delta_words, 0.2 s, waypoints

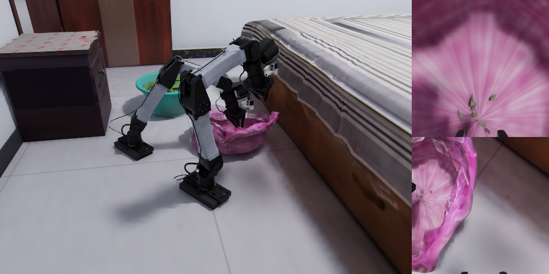R 218 473 1122, 32 88 36, 73 1 -68, 23. L 161 712 1335, 32 95 3, 56 -16 -81, 24. Camera 797, 0 50 87, 100 0 0

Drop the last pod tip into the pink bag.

R left 1 tipaway 0 open 1 L left 11 up 39 near 9 tipaway 0 open 11
